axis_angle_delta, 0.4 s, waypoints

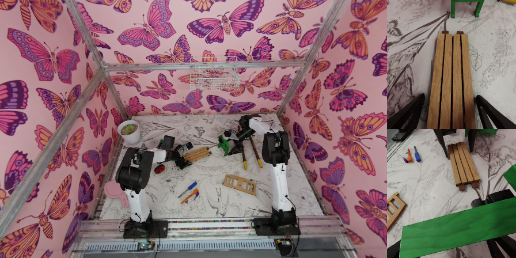R 412 -127 53, -27 72 -64, 96 25 -12, 92. L 370 112 17, 27 -65 -71, -92 -38 0, 88. Camera -125 71 887, 64 0 -77, -2 -100 -2

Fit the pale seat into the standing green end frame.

right position: 1.2 0.3 1.8; rotation: 0.24 -0.97 -0.01 5.7
left rotation: 0.39 0.88 0.28 0.6
